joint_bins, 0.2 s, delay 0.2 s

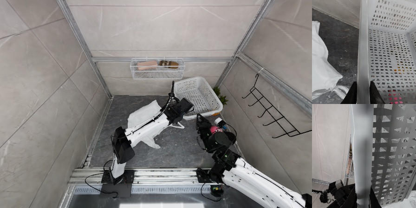R joints 41 40 24 18 36 74, 276 -197 299, 100 8 2, 4 -26 -97, 16. L joints -56 114 112 -41 -31 -60, 370 -90 273, 78 -23 -59, 8 -89 46, 18. Camera -50 64 802, 65 0 -76, 0 -100 0

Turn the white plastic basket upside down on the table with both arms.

132 131 134 123 133 106 0 131 117 106 156 137 124 0
